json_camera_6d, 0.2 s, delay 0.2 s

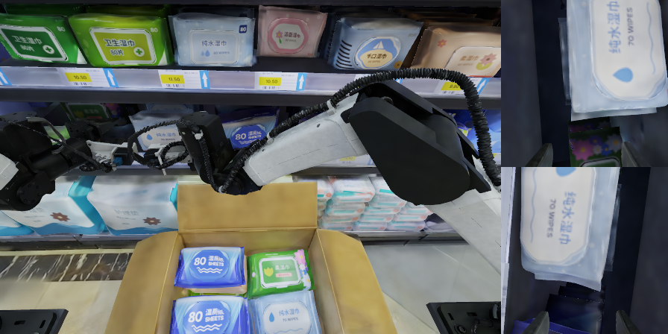R -145 -82 573, -42 -47 78, -9 -83 -55, 50. L -325 -87 564, 37 -52 77, -8 81 58, 51. Camera 431, 1 -72 -70
{"right": {"position": [-0.145, -0.082, 0.573], "rotation": [-0.905, 0.299, -0.304, -0.090, -0.831, -0.550], "gripper": 0.050}, "left": {"position": [-0.325, -0.087, 0.564], "rotation": [0.927, 0.273, -0.257, -0.078, 0.810, 0.581], "gripper": 0.051}}

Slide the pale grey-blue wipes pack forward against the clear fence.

{"right": {"position": [-0.141, -0.133, 0.617], "rotation": [-0.939, 0.241, -0.245, -0.048, -0.798, -0.600], "gripper": 0.050}, "left": {"position": [-0.325, -0.130, 0.606], "rotation": [0.956, 0.205, -0.211, -0.039, 0.800, 0.598], "gripper": 0.050}}
